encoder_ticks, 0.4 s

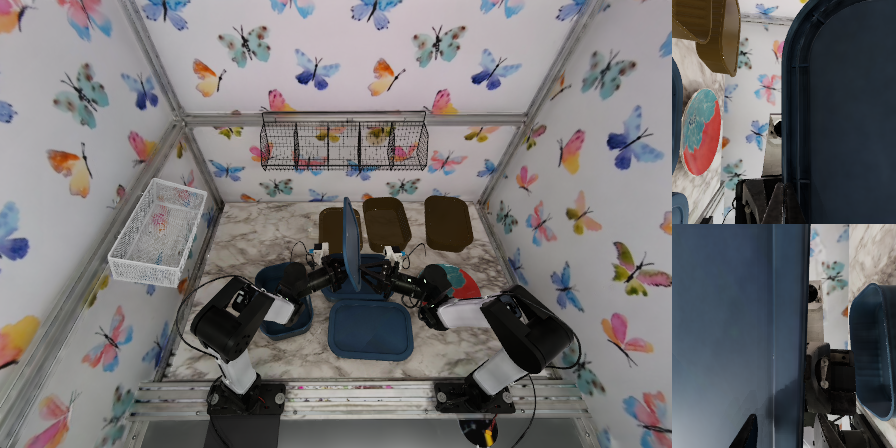R joints 31 94 28 71 -42 97, 280 -10 210, 31 95 6, -4 8 -100, 36. L joints -31 100 31 75 35 -99, 314 10 199, 41 -91 6, 5 9 99, 2. Camera -122 67 906, 64 0 -77, -1 -100 0
2400,3115,2362,2859,1573,3155,36,1700,3189,2396,2899,2442,926,2

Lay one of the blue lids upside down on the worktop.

2392,3106,2357,2856,1580,3148,38,1702,3182,2391,2900,2442,931,0
